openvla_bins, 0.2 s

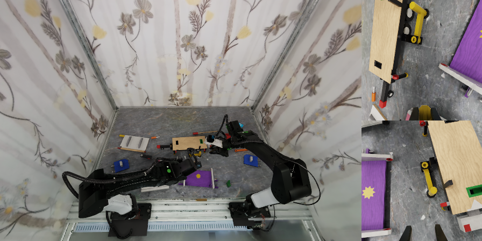R 180 173 853, -64 42 65, 13 -77 63, 24. L 1 242 793, 17 5 98, 25 96 -9, 13. Camera 893, 1 -64 -77

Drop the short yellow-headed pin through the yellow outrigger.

128 128 128 128 128 128 64 128 119 136 137 128 76 1
